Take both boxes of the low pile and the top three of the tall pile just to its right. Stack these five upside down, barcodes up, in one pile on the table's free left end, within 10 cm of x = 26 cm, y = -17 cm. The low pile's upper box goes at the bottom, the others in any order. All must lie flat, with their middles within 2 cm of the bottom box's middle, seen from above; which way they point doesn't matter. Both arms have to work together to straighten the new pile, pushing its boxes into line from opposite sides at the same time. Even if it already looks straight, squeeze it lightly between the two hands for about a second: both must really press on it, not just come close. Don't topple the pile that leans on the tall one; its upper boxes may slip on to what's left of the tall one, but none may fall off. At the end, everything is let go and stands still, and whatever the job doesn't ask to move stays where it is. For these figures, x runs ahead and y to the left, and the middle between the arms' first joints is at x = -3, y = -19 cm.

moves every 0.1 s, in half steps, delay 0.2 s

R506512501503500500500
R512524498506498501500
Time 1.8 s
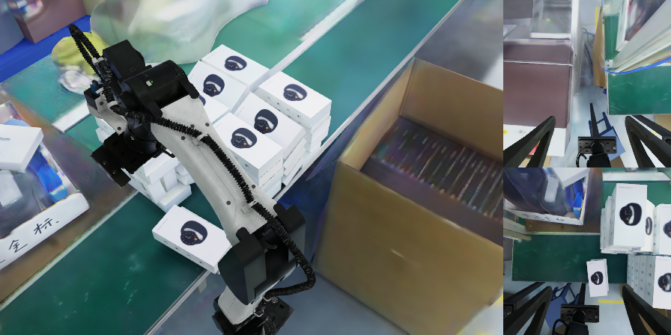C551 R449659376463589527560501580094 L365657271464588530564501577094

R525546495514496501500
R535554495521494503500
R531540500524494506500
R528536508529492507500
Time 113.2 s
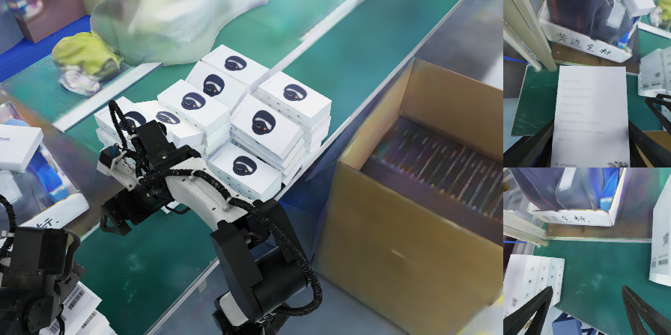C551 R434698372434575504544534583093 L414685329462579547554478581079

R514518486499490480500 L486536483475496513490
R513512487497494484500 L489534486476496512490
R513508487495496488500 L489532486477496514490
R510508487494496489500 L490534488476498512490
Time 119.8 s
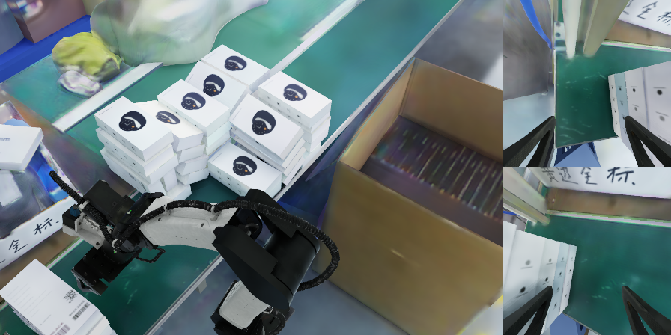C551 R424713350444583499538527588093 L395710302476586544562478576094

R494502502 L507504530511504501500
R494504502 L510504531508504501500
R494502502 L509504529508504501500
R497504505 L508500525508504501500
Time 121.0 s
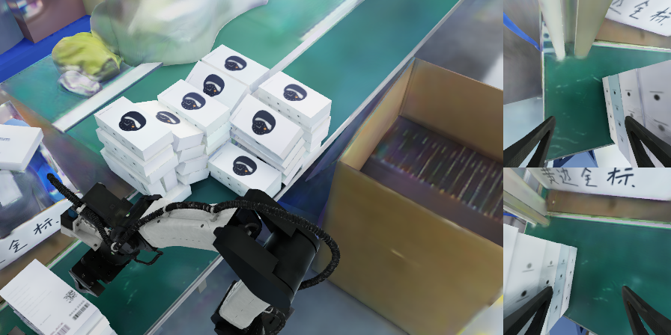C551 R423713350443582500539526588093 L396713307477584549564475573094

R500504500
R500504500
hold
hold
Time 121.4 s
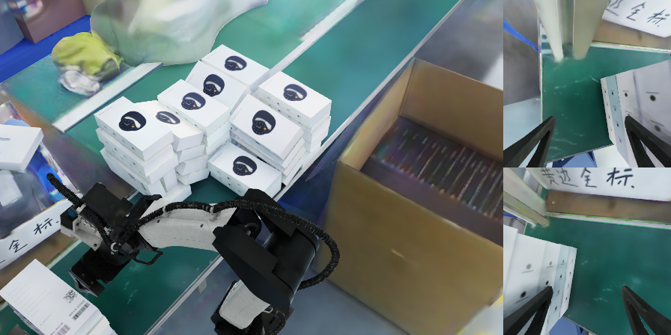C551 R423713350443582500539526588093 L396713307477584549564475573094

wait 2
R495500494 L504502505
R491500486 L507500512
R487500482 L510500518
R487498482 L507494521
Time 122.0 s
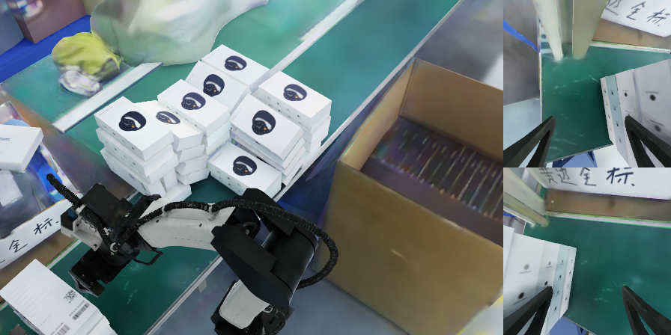C551 R423713350444583500539526588093 L397713307477584549564475573094

R490498488 L501488520
R491498489 L499482524505496503500
R490498488 L497478528507496502500
R489498486 L499478530507498502500
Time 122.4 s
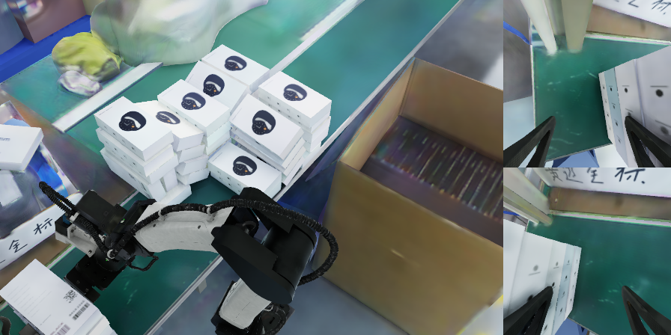C551 R422714347444583500539526588093 L399716308479586547564476573094

R488496489 L499474530508500501500
R490496488 L499472530510500502500
R490496488497494503500 L500470528510502502500
R490496488497494503500 L500472528510502502500
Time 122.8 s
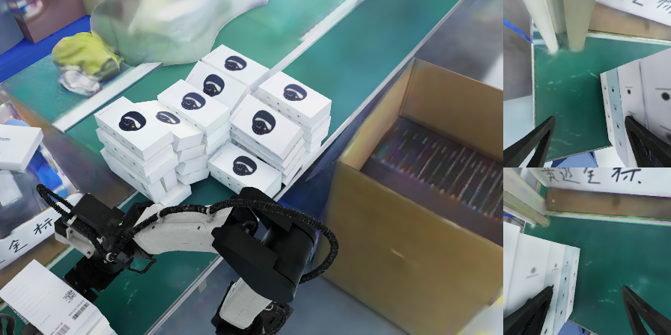C551 R422714347445583502541525588093 L399716308477586545563478574094

R490496488497494503500 L500472528510502502500
R490496488497494503500 L500472528508502501500
R490496488497494503500 L500472528510502500500
R490496488497494503500 L500472528510502500500
R490496488497494503500 L500472528511502501500
R490496488497494503500 L500472528511502501500
R490496488497494503500 L500472528510502502500
R490496488497494503500 L500472528511502501500
R490496488497494503500 L500472528510502500500
R490496488497494503500 L500472528510502500500
R490496488497494503500 L500472528510502500500
R490496485497494503500 L499472527511502501500
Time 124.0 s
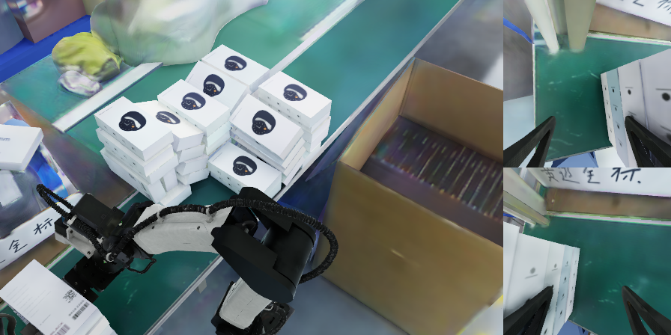C551 R422714347445584503542525588093 L399716308477586545563478575094

R490494485497494503500 L500472528511502501500
R490496485497494503500 L500472528511502501500
R492494491497494503500 L496472524511502501500
R495494494497494503500 L494470518511502501500
R502490506497494503500 L488468507511502501500
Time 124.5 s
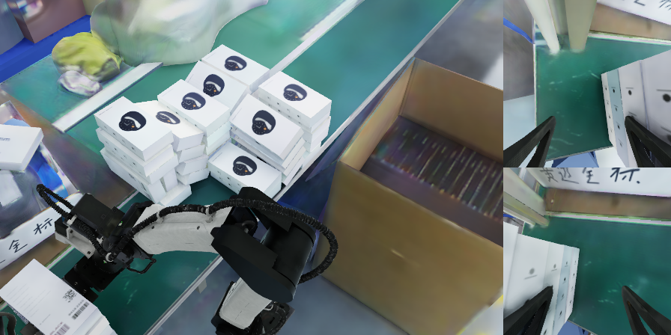C551 R422714347445584503542525587093 L399716308476587544563479575094

R511488517497494503500 L481466495511502501500
R517470527497492503500 L473450483511502501500
R525454536497494503500 L467434470510502502500
R525420534498492501500 L470412460507504502500
R523392528498490504500 L476402452
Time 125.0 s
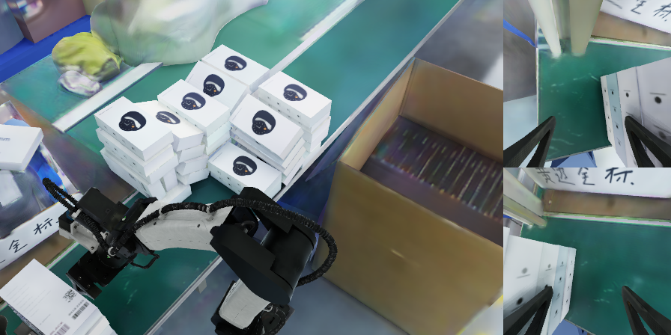C551 R423714351445584502542525587093 L397713308476585547562476575094

R521380516498490504500 L486404449494508499500
R526384507497490503500 L496412449490508498500
R527414495496490498500 L505442449486508496500
R528438490495492497500 L507464452485506494500
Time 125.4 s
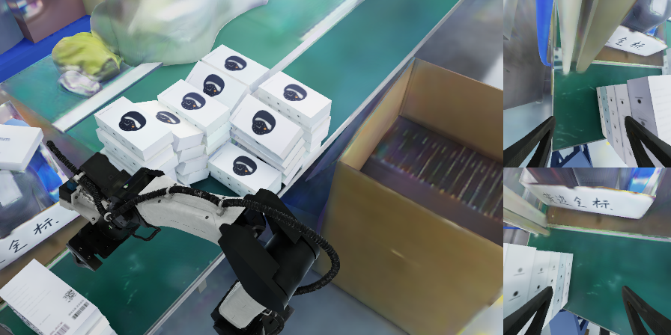C551 R424700358443582504542525587093 L391696306473580553562472573094

R527464485495492497500 L510486455486504493500
R523474486494494499500 L511496463488504495500
R517476489496494501500 L509500470492504496500
R511474491497496503500 L507498474493504498500
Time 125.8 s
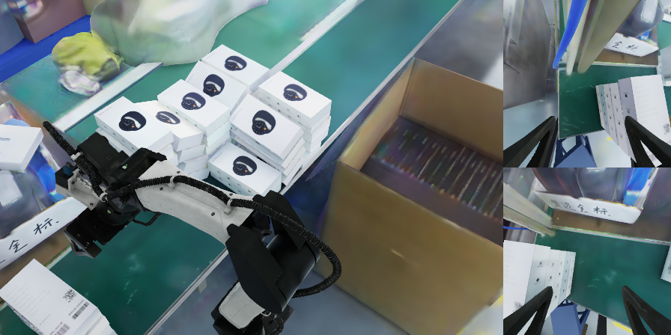C551 R426693359445583502541525588093 L391689304475582551563474573094

R508472494498496504500 L504496476
R506470495499496506500 L502496477
R505474496499496506500 L503494482
R503484495 L504494489
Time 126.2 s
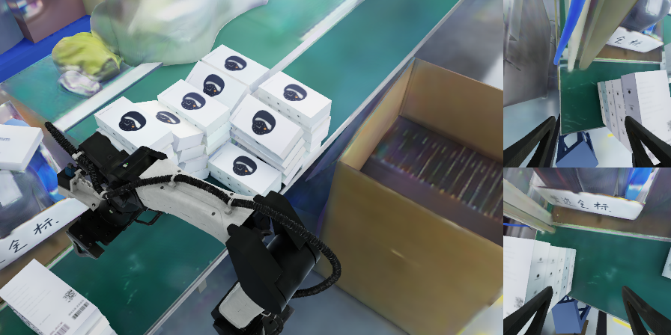C551 R427692358446584501540525588093 L391690302476584549563475573094

R502494496 L503496495
hold
hold
hold
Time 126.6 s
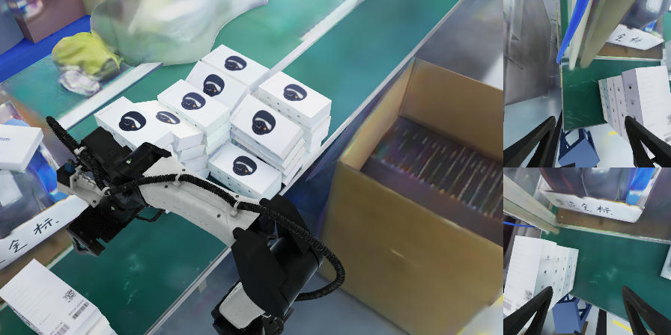C551 R428690357444583499538526589093 L392689300477584549564475573094

hold
hold
hold
hold
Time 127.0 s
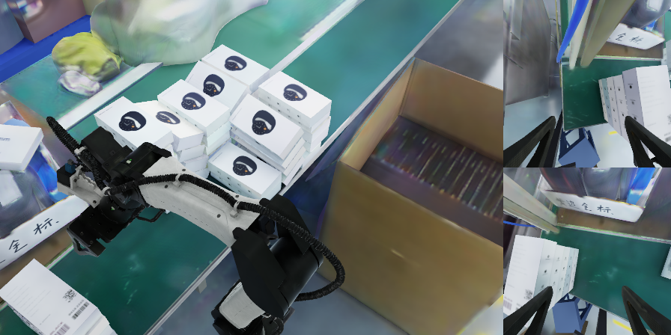C551 R428690357444583499538527589093 L392689300477584549564475573094

hold
hold
hold
hold
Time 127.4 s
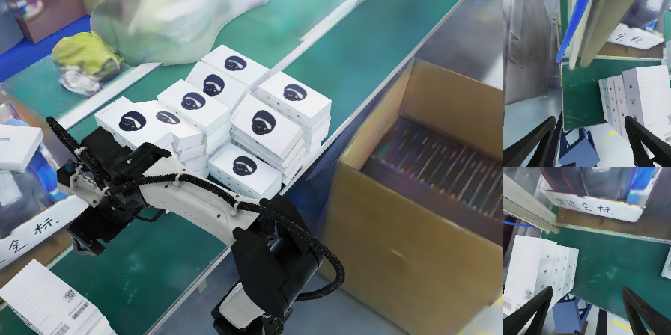C551 R428690357444583499538527589093 L392689300477584549564475573094

hold
hold
hold
hold
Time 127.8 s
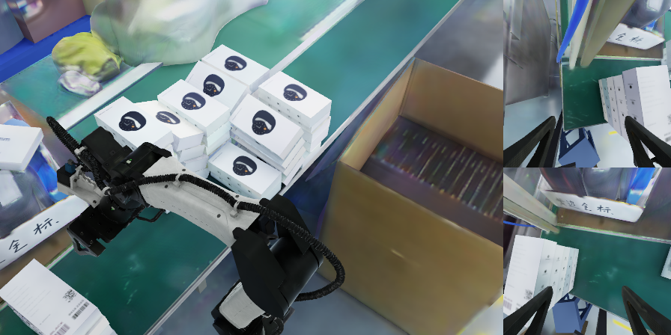C551 R428690357444583499538527589093 L392689300477584549564475573094

done
